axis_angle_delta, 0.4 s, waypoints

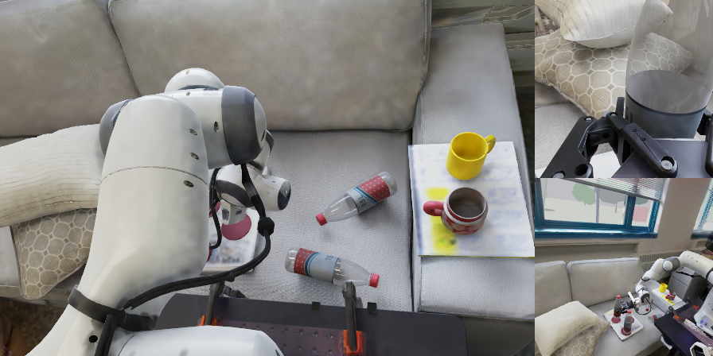R 533 368 147, 24 94 -23, 96 -26 -6, 67. Camera 0 -212 1069, 48 30 -82, 15 -95 -26

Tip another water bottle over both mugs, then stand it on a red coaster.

position: 0.0 -0.2 0.4; rotation: -0.31 0.93 0.22 0.1; gripper: 2.6
